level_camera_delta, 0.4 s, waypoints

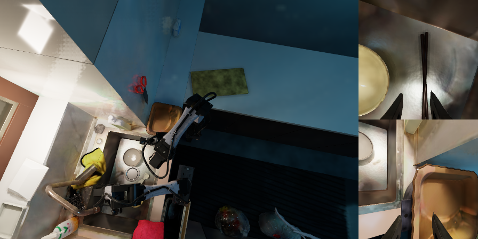R -118 942 161, -37 79 49, 15 -46 87, 38. L -393 1231 -203, -2 92 -40, -99 -7 -11, 35. Camera 1088, 0 96 27, 100 0 0

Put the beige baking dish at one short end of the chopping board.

R496494501499500505498 L491509490497497502499
